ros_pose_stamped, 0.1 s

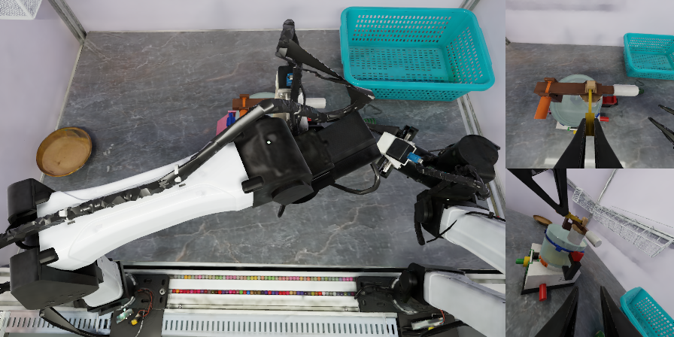R 293 -188 182, 56 83 -1, 71 -48 52, 29. L 270 -40 242, 78 1 -63, 2 -100 1, 12. Camera 5 -2 693, 38 3 -92, 1 -100 -3
right_pose: {position: {x: 0.2927, y: -0.1876, z: 0.1822}, orientation: {x: -0.516, y: -0.490, z: -0.687, w: 0.149}}
right_gripper: {position: 0.0286}
left_pose: {position: {x: 0.2700, y: -0.0401, z: 0.2424}, orientation: {x: 0.901, y: 0.013, z: 0.433, w: 0.001}}
left_gripper: {position: 0.0115}

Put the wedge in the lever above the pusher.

right_pose: {position: {x: 0.2926, y: -0.1875, z: 0.1825}, orientation: {x: -0.516, y: -0.490, z: -0.687, w: 0.149}}
right_gripper: {position: 0.0284}
left_pose: {position: {x: 0.2712, y: -0.0406, z: 0.2418}, orientation: {x: 0.902, y: 0.013, z: 0.431, w: 0.000}}
left_gripper: {position: 0.0068}
